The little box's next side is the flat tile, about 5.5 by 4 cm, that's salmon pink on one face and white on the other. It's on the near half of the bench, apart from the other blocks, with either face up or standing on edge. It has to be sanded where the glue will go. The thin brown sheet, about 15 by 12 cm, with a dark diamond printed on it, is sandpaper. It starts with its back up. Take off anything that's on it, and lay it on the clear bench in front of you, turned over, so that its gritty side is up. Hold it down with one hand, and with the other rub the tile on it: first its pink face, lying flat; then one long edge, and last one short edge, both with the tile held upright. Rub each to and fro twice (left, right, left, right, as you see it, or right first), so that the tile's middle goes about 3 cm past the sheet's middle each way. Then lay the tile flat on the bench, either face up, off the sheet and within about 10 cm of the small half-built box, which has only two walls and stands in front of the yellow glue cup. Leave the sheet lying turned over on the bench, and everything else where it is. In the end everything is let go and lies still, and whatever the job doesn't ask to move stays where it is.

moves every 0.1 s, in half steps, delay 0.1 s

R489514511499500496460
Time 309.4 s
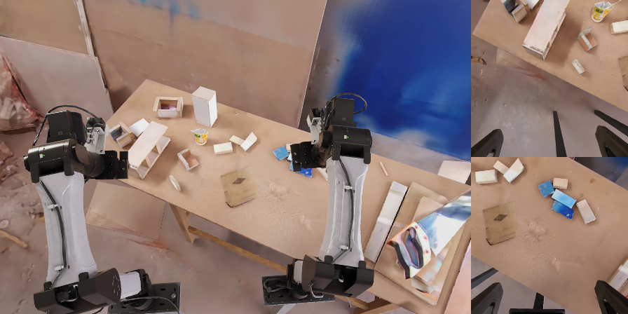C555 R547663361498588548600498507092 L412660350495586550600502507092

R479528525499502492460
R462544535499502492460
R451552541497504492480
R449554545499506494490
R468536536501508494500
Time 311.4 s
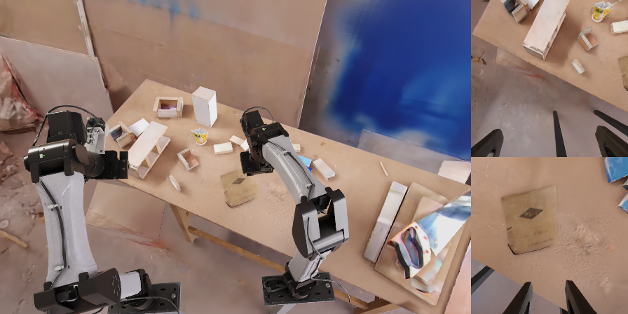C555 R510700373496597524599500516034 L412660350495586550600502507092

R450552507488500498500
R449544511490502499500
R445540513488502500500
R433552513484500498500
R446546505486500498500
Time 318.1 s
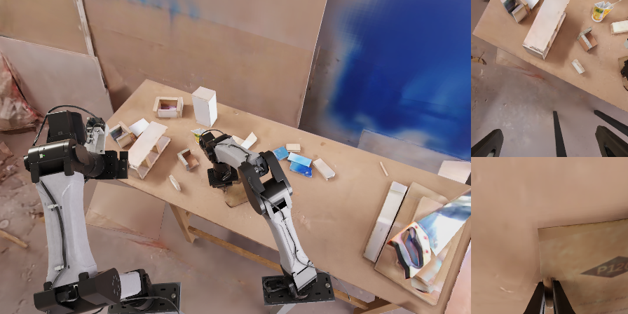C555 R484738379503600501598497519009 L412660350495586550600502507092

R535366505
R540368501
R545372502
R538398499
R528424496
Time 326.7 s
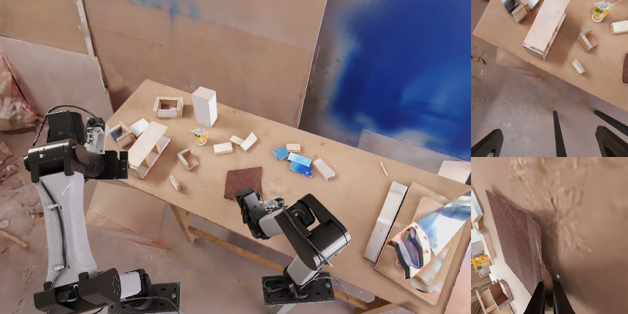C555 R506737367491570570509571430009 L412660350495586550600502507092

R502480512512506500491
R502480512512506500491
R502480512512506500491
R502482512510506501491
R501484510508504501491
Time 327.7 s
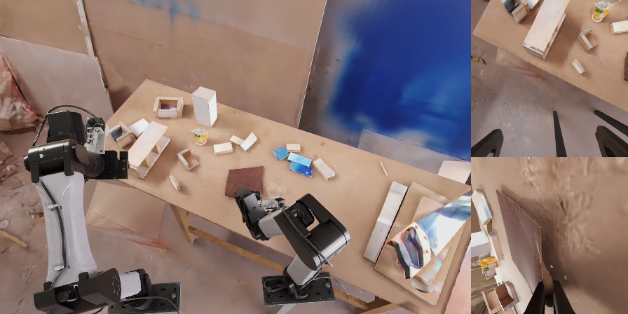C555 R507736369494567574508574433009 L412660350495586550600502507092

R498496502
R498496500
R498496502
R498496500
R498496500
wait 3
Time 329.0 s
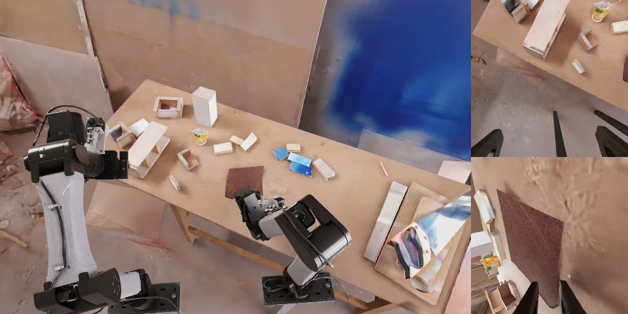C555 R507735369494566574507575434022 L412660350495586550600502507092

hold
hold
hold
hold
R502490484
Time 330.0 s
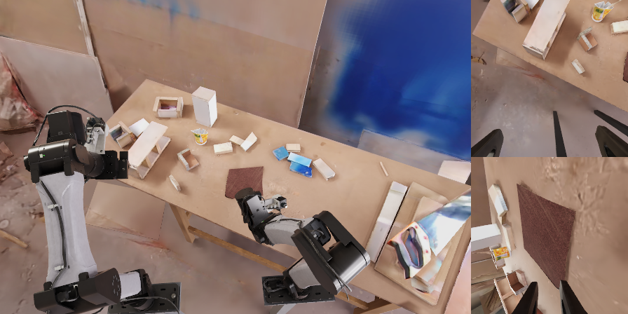C555 R507727365491564576510576436023 L412660350495586550600502507092

R501472478479464460500
R503472479479464460500
R507482477479468464500
R509488479482474470500
R510496483485484478500
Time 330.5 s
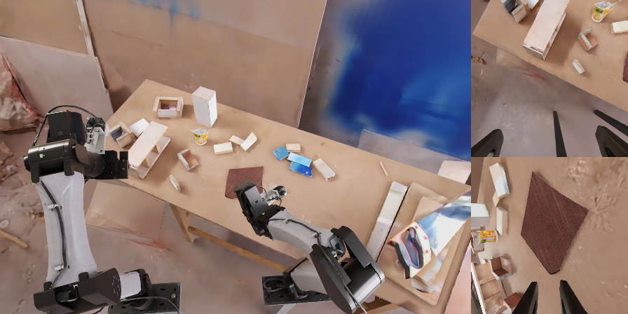C555 R506721363489571569537567436023 L412660350495586550600502507092

R509498489490490487500
R505496495493496493500
R502492498496498497500
R502490500
R500488502
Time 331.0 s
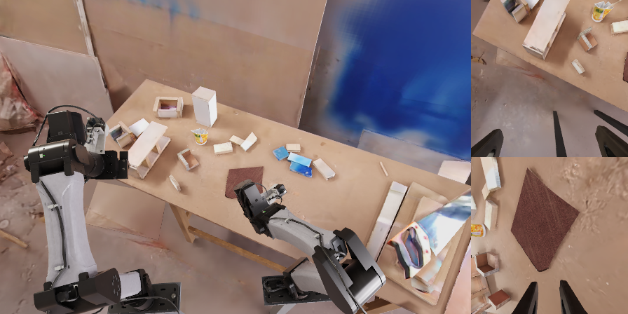C555 R507722361491575565545561435023 L412660350495586550600502507092

R500490502
R500492502
hold
hold
hold
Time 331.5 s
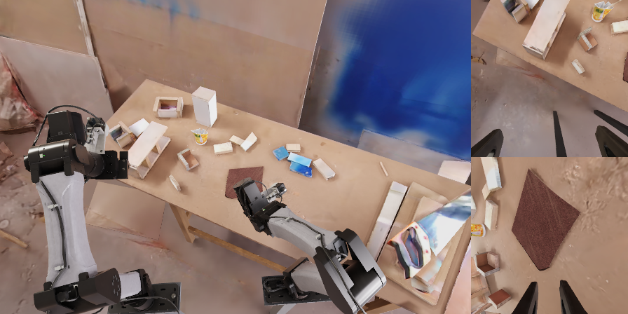C555 R507721361491576564546560435023 L412660350495586550600502507092

hold
R485494510506494499521
R472490518512488496521
R449486527517478492512
R428484536521468487500
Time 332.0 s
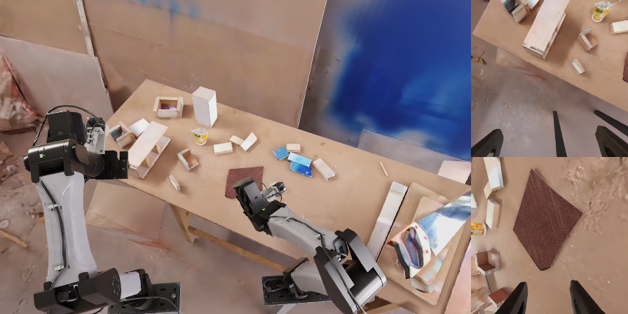C555 R506720362490575565548561437043 L412660350495586550600502507092

R416490533520460481500
R415494531519458477500
R417498527519456473500
R419502525518454471500
R420504523518454471500
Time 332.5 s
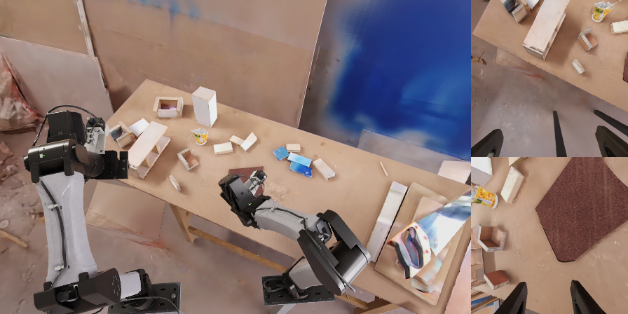C555 R492719366482572567569558456044 L412660350495586550600502507092

R420506521518454471500
R418508521518452471500
R416508519518452471500
R416510517516450472500
R413510515517450474500
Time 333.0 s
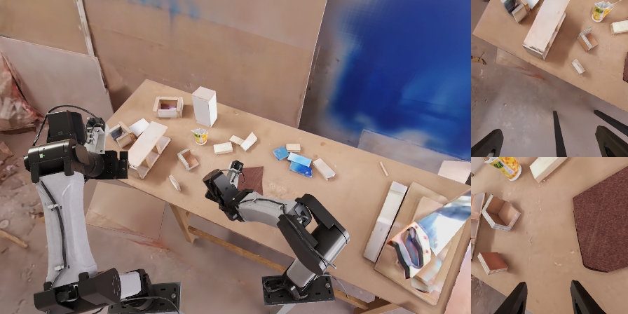C555 R479719371477571567587546482044 L412660350495586550600502507092

R413512513515450474500
R413514512514448472500
R413516512514448472500
R414520509512448472500
R416526507512448470500
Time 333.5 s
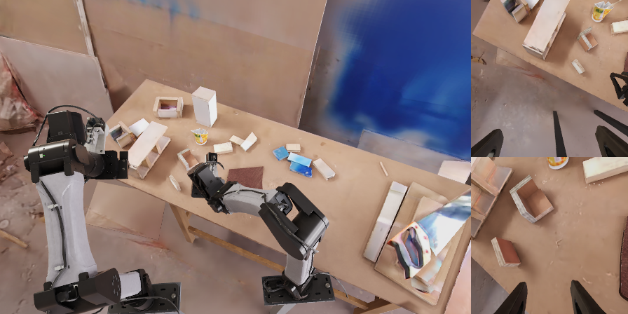C555 R464718375469569565594532512044 L412660350495586550600502507092

R418530503510448468500
R419532501510448466500
R425534498508450467500
R444536491505460473500
R454536490503466477500
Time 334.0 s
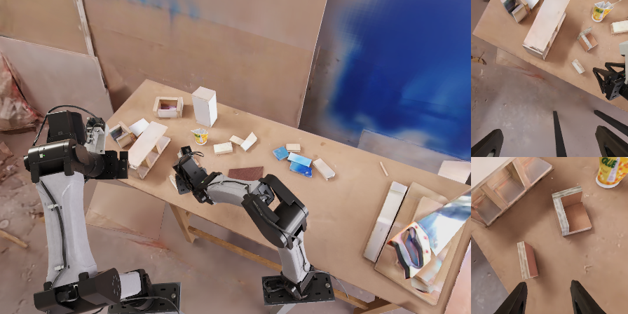C555 R450717380462569562591515539044 L412660350495586550600502507092

R458538489503470479500
R457536492504474483500
R456536490502476486500
R466536486500482488500
R468534488499484490500
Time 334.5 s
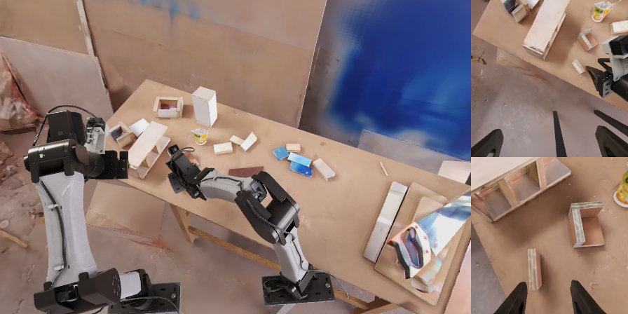C555 R444717382460569560585504552044 L412660350495586550600502507092

R470532490501486490500
R468532490501486492500
R468534490501486492500
R470534490499488492500
R474536487497490494500
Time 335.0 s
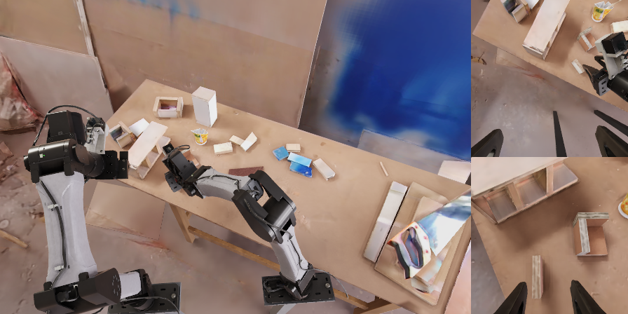C555 R441716383459569560582500557044 L412660350495586550600502507092

R478536485497492494500
R482538482496492497500
R482538482496494497500
R482538482496494497500
R482538484496494497500
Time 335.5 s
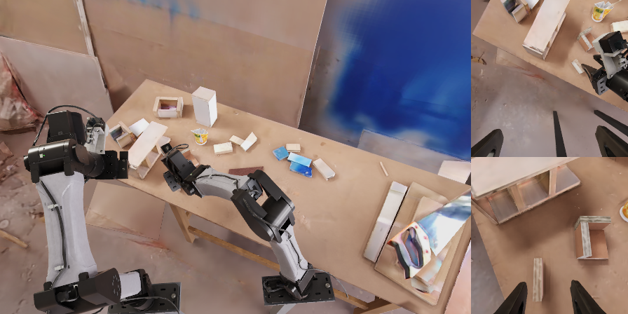C555 R440716383459569559581499558044 L412660350495586550600502507092

R484532486496496497500
R489516493
R494500501
R497492504
R497492504
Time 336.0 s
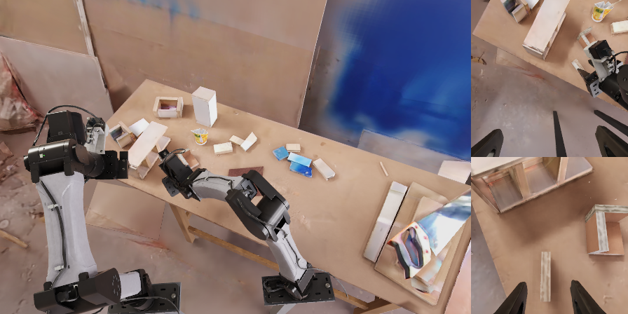C555 R439722381459572556580498560044 L412660350495586550600502507092

R499494504
R498494502
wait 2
R496514503
R493526505502504502500
R491536505
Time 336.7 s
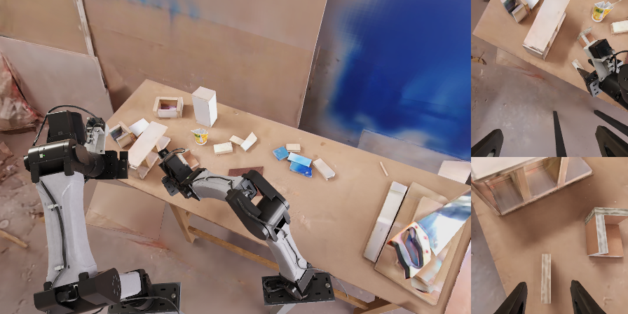C555 R438721381458571557580499560044 L412660350495586550600502507092

R492542503
R496536501
R500530500
R502526498500506502500
R504530497
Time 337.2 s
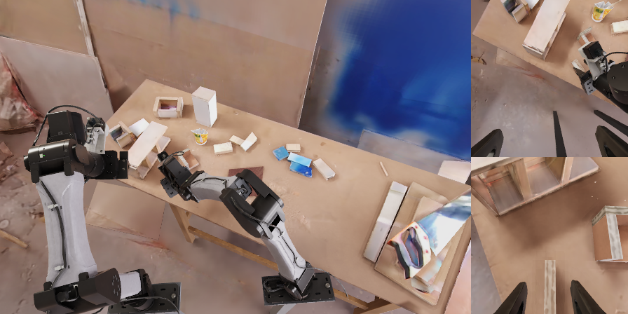C555 R436726382457570557580499560044 L412660350495586550600502507092

R507536495
R511544492497504496500
R513542492497504494500
R515536492497504494500
R515530492497504494500
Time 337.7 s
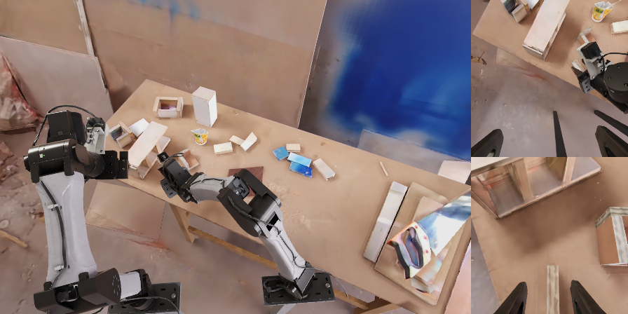C555 R435728383457569558580500560044 L412660350495586550600502507092

R515526492497504494500
R515528492497504494500
R515528492497504494500
R513524492497504494500
R510518497
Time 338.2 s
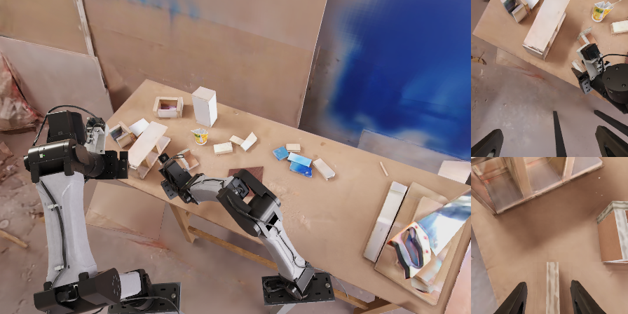C555 R435730382457570557580500560044 L412660350495586550600502507092

R506506499
R506502501
R504500501
hold
hold
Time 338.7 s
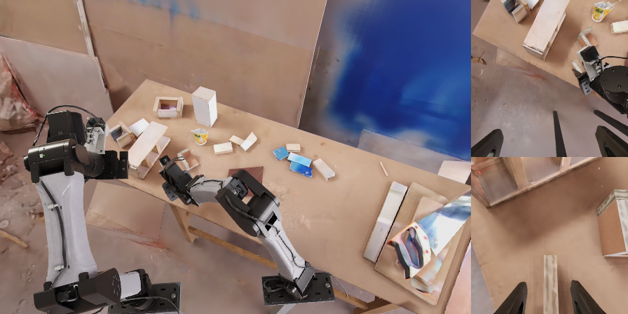C555 R437732382459571558581499559044 L412660350495586550600502507092

hold
hold
R500498500500500502460
R500498500500500502460
R500498500500500502476
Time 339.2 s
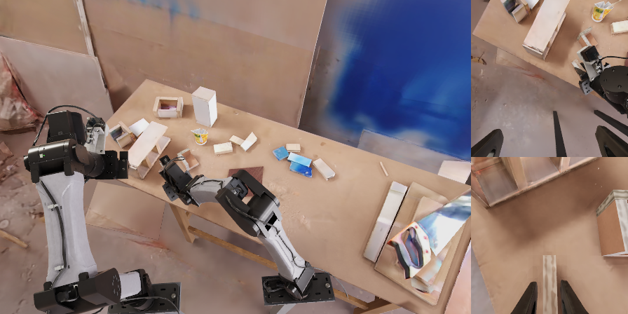C555 R437732382459571558581499558018 L412660350495586550600502507092

R500498500500500500489
R500498500500500500489
R500496500500500500489
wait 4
R497476490497490506490
R495456478495482511490
R511450460494468513490
R525444446492456515490
R541442440494450517490
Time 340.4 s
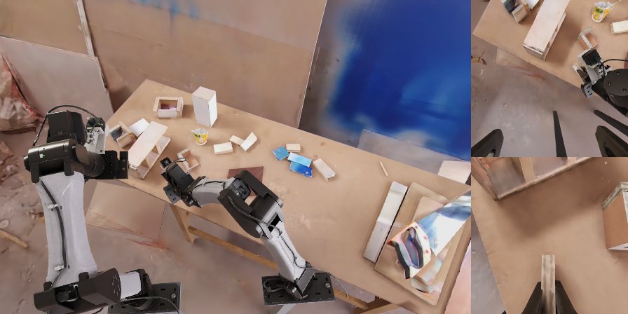C555 R438731377455572553577502563011 L412660350495586550600502507092

R548440447496448519490
R530446464500458518490
R530450466502458516490
R537458461504458514490
R555464456504458512490
